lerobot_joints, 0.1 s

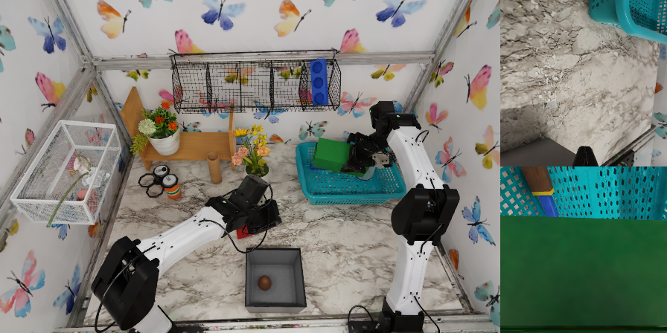R joints 0 125 129 -75 -21 103, 484 -264 189, 31 36 -88, -94 26 -23, 79. L joints -43 91 67 -25 18 -57, 279 -21 157, 27 -64 -72, 2 -74 67, 0. Camera -132 63 886, 65 -1 -76, -2 -100 -1
{"right_j1.pos": 0.1, "right_j2.pos": 124.5, "right_j3.pos": 128.9, "right_j4.pos": -75.2, "right_j5.pos": -21.0, "right_j6.pos": 103.0, "right_grip.pos": 86, "left_j1.pos": -43.0, "left_j2.pos": 91.3, "left_j3.pos": 67.4, "left_j4.pos": -24.6, "left_j5.pos": 17.8, "left_j6.pos": -57.0, "left_grip.pos": 0}

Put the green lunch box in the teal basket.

{"right_j1.pos": -0.7, "right_j2.pos": 129.7, "right_j3.pos": 134.3, "right_j4.pos": -76.0, "right_j5.pos": -22.2, "right_j6.pos": 102.9, "right_grip.pos": 41, "left_j1.pos": -43.0, "left_j2.pos": 91.3, "left_j3.pos": 67.4, "left_j4.pos": -24.6, "left_j5.pos": 17.8, "left_j6.pos": -57.0, "left_grip.pos": 0}
